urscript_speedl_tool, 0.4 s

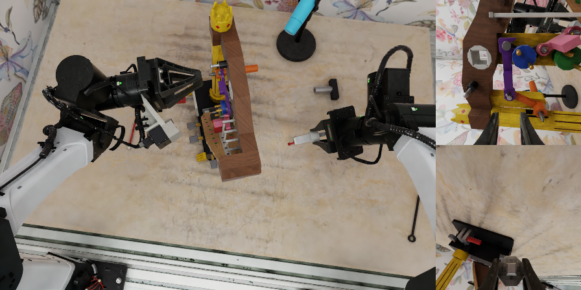R 223 659 193, -43 89 18, 23 30 -92, 24. L -43 485 248, 99 -4 16, 4 100 0, 23. Camera 764, -1 97 25, 100 1 0

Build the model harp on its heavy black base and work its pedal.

speedl(in_tool([-0.061, -0.076, -0.051, 0.63, -0.01, -0.24]), a=5) # right
rq_move(255) # right
speedl(in_tool([0.000, 0.000, 0.000, 0.00, 0.00, 0.00]), a=5) # left
rq_move(192) # left
